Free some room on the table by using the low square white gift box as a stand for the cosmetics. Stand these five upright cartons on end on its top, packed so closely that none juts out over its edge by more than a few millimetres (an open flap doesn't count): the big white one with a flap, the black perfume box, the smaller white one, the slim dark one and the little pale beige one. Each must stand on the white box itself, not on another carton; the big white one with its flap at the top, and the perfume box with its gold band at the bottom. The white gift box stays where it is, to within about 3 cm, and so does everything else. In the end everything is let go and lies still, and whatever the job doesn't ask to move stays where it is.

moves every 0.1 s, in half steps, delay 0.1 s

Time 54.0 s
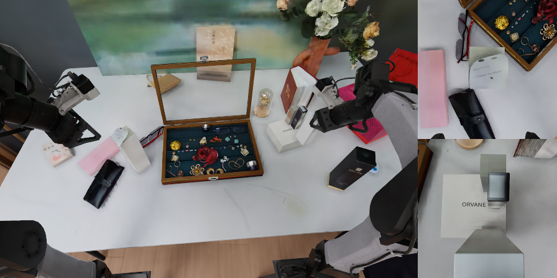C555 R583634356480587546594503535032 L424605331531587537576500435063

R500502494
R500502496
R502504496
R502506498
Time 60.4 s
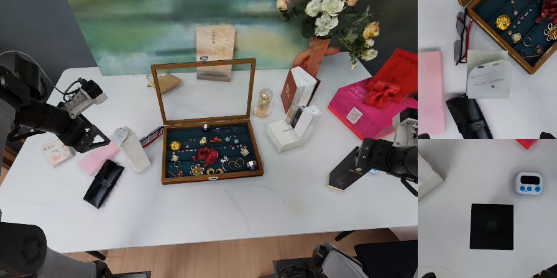C555 R602619314518584552593503464084 L426610333531588537576500435085

R509512489
R509506493
R507506492
R505506492
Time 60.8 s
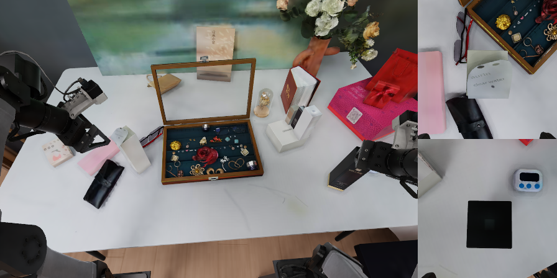C555 R602620314518584551593503463084 L426610333531588537576500435085

R505506490
R505508490
R505504492
hold
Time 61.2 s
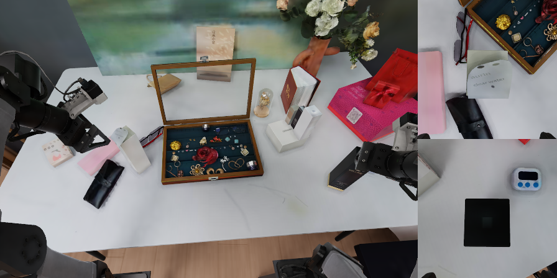C555 R602621313519584552593503462084 L426610333531588537576500435085

hold
hold
hold
hold
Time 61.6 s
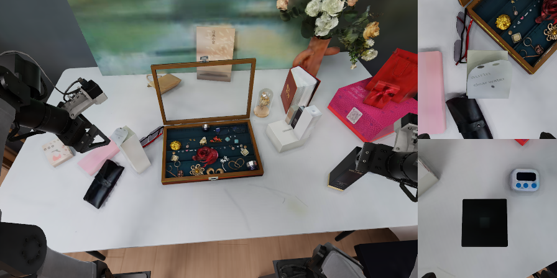C555 R603621313520583552592502462084 L426610333531588537576500435085

hold
R501516510 L507520509
R505532520 L517540517
R506544529 L524556526
R509546537500502500500 L524552532
R511544541 L519544538510498503500
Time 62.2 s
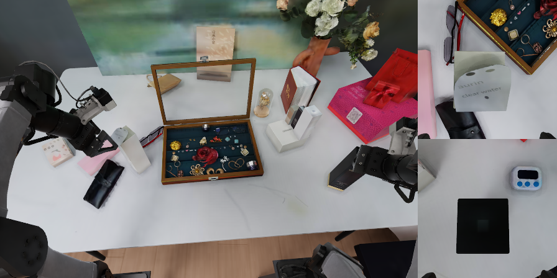C555 R604626314519583552592502462084 L429619334533589532575496435085

R511540539 L515534539512496503500
R512528533 L511522535512496503500
R510522529 L508514531512496503500
R508518527 L506512527510496503500
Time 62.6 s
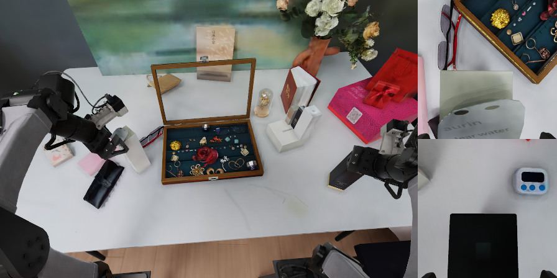C555 R605632318520583551592502462084 L432627337532589533576497435085

R504520522 L506512523508498503500
R503520520 L506510521506498500500
R499516516 L503504516506498500500
R499516514 L503506514
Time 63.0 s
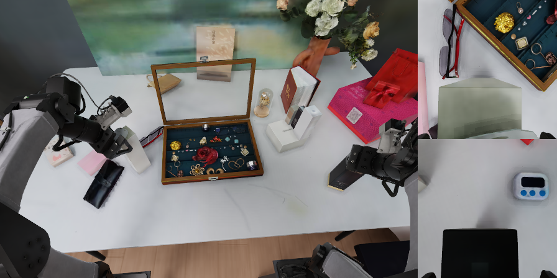C555 R606634320520583552592501462084 L433629339531588535576499435085

R499516514 L505510514
R499520514 L507514515
R499520516 L507514515
R497516514 L503512512
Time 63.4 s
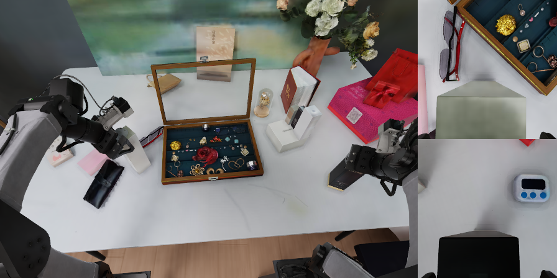C555 R607636321521583553592501462084 L434631340531588536576499435085

R495512512 L501508512
R495510508 L499504510
R495510508 L501504508
R496512506 L501504508
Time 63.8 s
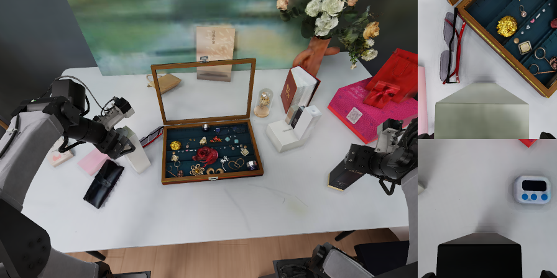C555 R607636322521582553592501462084 L434631341531588537576500435085

R494512506 L499504508
R496510504 L500504506
R498506502 L500504504
L500504504
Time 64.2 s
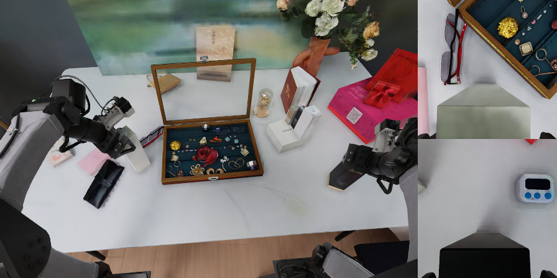C555 R607637323520583552592502461084 L434631341531588537577500436085

L500506502
L500506502
L500504502
hold
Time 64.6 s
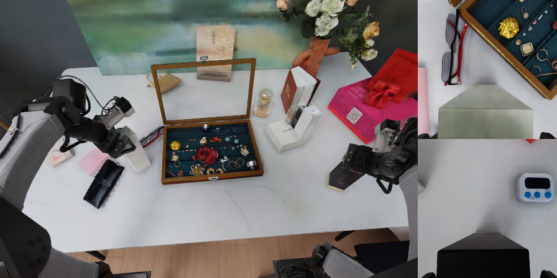C555 R607638323520583552592502461084 L434632342531588537577500436085

hold
hold
hold
R500500500500500500460 L500498500500500500460
R500498500500500500460 L500498500500500500460
